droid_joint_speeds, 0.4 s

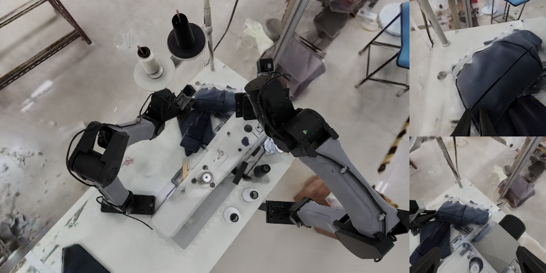R joints 41 84 93 -58 23 24, 327 -110 306, 70 10 -71, 14 -99 1, 90. L joints -21 108 47 26 22 17, 407 93 50, 57 -61 -55, -75 -66 -4, 12. Camera 48 5 890, 25 4 -97, 5 -100 -2

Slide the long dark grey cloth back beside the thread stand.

[0.00, 0.00, 0.00, 0.00, 0.00, 0.00, 0.02, 0.01, 0.01, 0.01, 0.00, 0.01, 0.01, 0.88]
